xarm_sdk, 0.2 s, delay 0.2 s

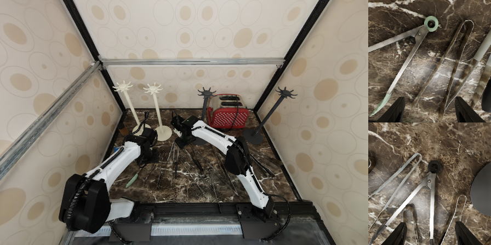R 350 53 91, 13 9 -99, 59 -81 0, 63. L 243 248 97, 11 1 -99, 11 -99 0, 64. Camera -54 65 795, 64 -2 -77, -1 -100 1
right.set_servo_cartesian([350.1, 52.9, 91.1, 179.9, -8.9, 36.4])
right.set_gripper_position(593)
left.set_servo_cartesian([242.5, 247.9, 96.8, -179.9, -6.4, 6.6])
left.set_gripper_position(598)

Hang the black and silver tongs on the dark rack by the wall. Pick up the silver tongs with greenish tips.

right.set_servo_cartesian([354.6, 54.2, 78.7, 179.9, -9.0, 35.9])
right.set_gripper_position(596)
left.set_servo_cartesian([252.8, 278.5, 82.9, -179.8, -6.5, -12.3])
left.set_gripper_position(597)
